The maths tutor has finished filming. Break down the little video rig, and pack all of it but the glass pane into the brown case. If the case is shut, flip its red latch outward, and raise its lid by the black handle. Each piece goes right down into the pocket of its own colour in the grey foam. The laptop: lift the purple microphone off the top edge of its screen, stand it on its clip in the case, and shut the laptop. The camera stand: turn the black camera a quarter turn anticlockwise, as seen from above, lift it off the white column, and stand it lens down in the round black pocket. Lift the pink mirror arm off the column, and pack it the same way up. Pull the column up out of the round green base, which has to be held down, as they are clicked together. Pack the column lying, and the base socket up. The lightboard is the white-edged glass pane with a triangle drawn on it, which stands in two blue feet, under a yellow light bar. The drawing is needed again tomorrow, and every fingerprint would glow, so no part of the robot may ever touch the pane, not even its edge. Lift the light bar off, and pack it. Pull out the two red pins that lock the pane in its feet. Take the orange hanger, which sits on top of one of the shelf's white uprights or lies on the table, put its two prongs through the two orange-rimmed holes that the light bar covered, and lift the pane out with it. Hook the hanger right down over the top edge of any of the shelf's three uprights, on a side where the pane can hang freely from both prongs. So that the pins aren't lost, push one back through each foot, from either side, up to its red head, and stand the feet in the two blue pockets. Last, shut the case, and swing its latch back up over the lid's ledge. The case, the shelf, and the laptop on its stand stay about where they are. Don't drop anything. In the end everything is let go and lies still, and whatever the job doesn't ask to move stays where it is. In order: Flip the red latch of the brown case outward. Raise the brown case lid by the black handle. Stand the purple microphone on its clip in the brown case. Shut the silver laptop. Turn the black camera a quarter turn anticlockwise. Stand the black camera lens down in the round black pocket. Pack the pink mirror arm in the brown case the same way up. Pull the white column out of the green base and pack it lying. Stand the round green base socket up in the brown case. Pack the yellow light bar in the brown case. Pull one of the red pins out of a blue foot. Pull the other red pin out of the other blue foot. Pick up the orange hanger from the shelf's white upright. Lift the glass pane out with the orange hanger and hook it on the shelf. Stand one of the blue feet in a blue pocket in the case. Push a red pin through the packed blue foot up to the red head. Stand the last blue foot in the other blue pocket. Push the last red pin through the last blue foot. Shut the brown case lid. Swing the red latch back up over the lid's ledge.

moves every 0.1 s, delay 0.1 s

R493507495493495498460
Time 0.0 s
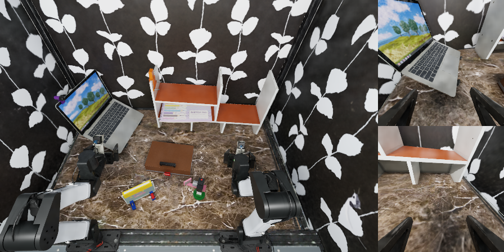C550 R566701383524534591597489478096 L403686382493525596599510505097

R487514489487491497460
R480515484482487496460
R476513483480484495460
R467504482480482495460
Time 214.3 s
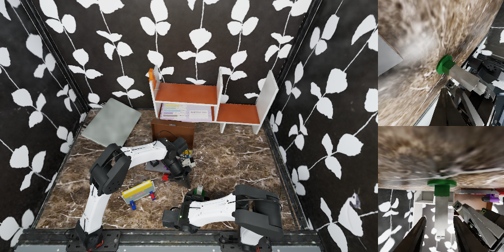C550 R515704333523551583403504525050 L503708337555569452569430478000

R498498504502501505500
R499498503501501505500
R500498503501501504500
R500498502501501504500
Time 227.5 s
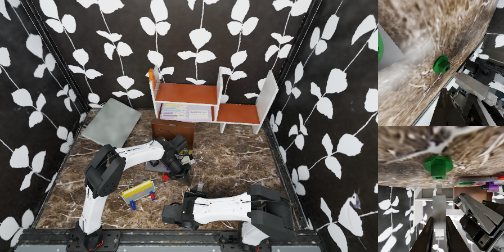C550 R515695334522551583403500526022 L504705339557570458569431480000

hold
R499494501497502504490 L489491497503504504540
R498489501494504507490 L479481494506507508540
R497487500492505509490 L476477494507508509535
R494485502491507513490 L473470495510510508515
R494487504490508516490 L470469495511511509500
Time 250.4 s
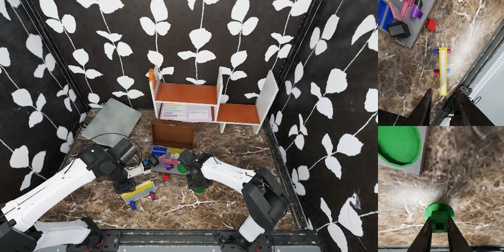C550 R513710341503599510598496519026 L445681328518598509547499412044

R478486529495475501490
R475490533494475501490
R474493532494475501490
R480494522495480501490
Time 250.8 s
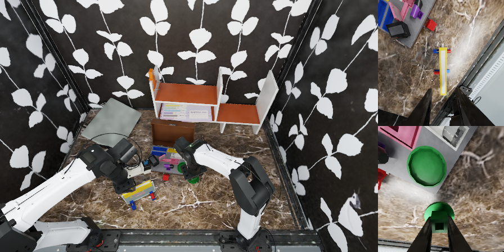C550 R506708352501600506591497541026 L445681328518598509547499412044

R483496517496484501490
R485495513496488501490
R484496515497491502490
R485497514498493502490
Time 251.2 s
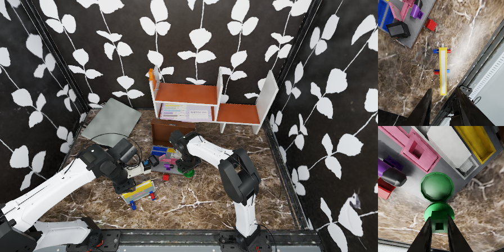C550 R501709359501600502584498555026 L445681328518598509547499412044

R488496510498494502490
R489495509499495502490
R490495508499496502490
R491495508499497502490
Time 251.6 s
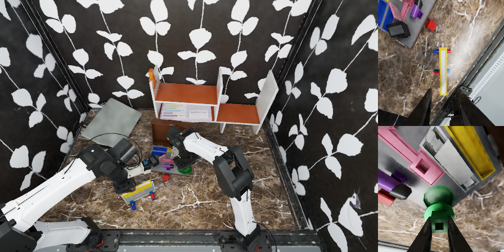C550 R498709363501600501580498559026 L445681328518598509547499412044

R491495508499497502490
R490495508499497502490
R491495506499498502490
R493495503
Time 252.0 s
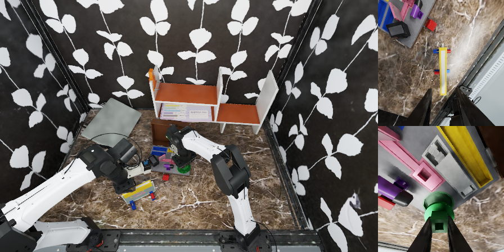C550 R497710365501600501579498561026 L445681328518598509547499412044

R495495500
R495494500
R495494500
R495494501
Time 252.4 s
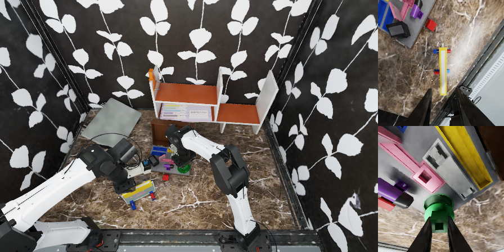C550 R496710365501600501579498562026 L445681328518598509547499412044

R495495501
R497498500
hold
hold
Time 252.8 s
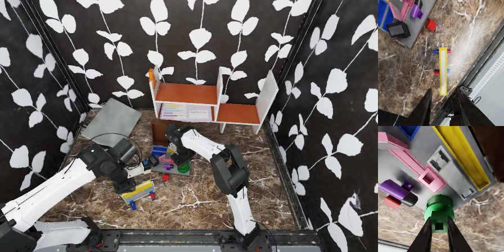C550 R495708366500600501578500562026 L445681328518598509547499412044

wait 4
R501504501499500499490
R501507502498500498490
R501507502
R501506502
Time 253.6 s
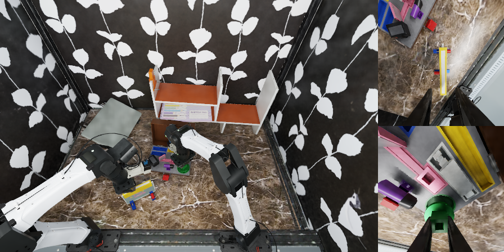C550 R495710365501600499578500562026 L445681328518598509547499412044

R501504502
R501502502
R501504502
R501507502
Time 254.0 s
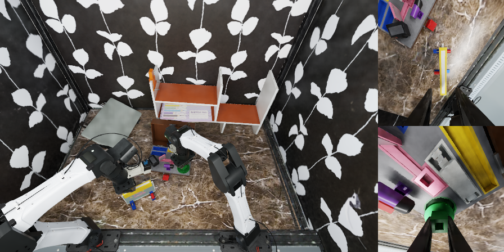C550 R495711366501600498578500562026 L445681328518598509547499412044

R501507501
R502507500
R503506499
R503505499
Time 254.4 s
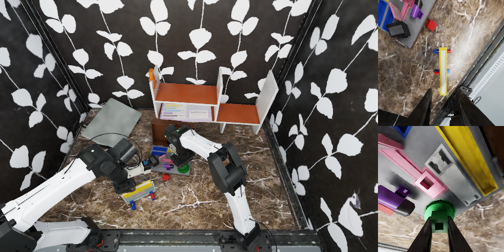C550 R495712366501600499578500562026 L445681328518598509547499412044

R503505499
R503505498
R503505499
R502503499
hold
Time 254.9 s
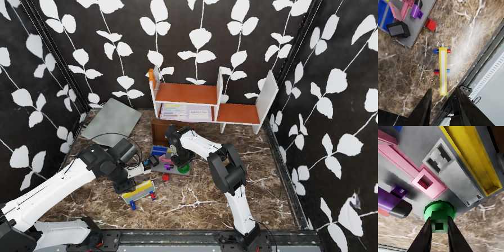C550 R495713366501600498578500562026 L445681328518598509547499412044

hold
R498500502
R497500504
R491500511503500501490
R486499517505500503490
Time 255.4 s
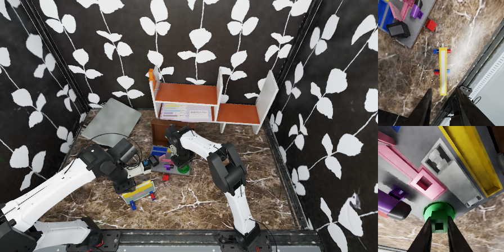C550 R495713366501600498578500562026 L445681328518598509547499412044

R485499519506500504490
R487499515508500506490
R488500513511500508490
R489501513513500510490
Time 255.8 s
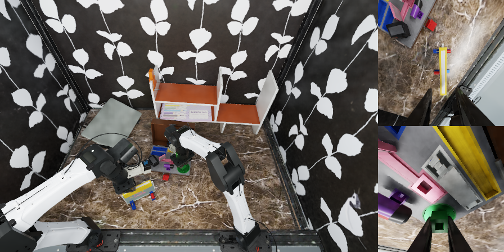C550 R495713367501600499578500562026 L445681328518598509547499412044

R489501512514500511490
R489501512514500511490
R490501512514500511490
R492501509511500509490
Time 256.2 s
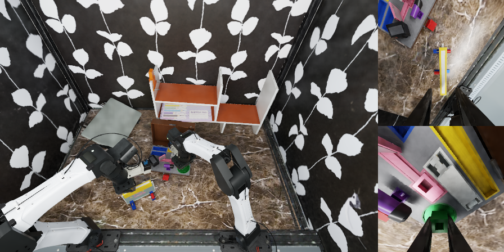C550 R495714367494600508578500562026 L445681328518598509547499412044

R493502507509500506490
R495502505506500504490
R497503503505500503490
R499503501504500503490
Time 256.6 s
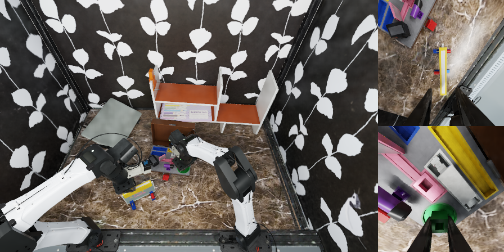C550 R495715367490599513578500562026 L445681328518598509547499412044

R500504499503500502490
R500503499
R500503499
R500503499
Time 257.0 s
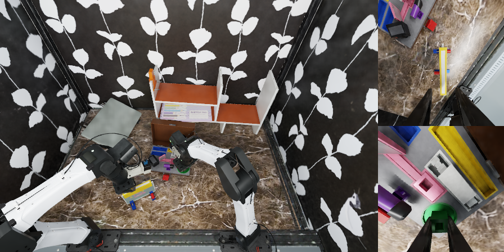C550 R495715367488598515578500562026 L445681328518598509547499412044

R500503499
R500503499
R499503499
R499503499
R500503499
R500502500500500500514
R500502500500500500510
R500502500500500500509
hold
